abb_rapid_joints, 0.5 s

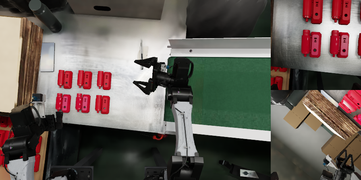R joints -2 110 87 -20 -69 96, 460 -87 245, 29 93 -24, -75 7 -66, 94. L joints 10 74 71 -62 4 9, 295 272 203, 41 1 -91, 1 -100 -1, 94. Camera 286 -92 1083, 12 1 -99, 0 -100 -1
T_ROB_R: MoveAbsJ [-1.6,109.5,86.6,-19.9,-69.4,96.2], vmax, fine, tool0;
T_ROB_R: g_MoveTo 93.9;
T_ROB_L: MoveAbsJ [10.5,74.2,70.5,-62.1,3.9,8.6], vmax, fine, tool0;
T_ROB_L: g_MoveTo 93.8;

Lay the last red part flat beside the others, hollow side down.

T_ROB_R: g_MoveTo 94.3;
T_ROB_L: MoveAbsJ [10.2,73.0,72.0,-64.3,4.5,9.2], vmax, fine, tool0;
T_ROB_L: g_MoveTo 94.6;
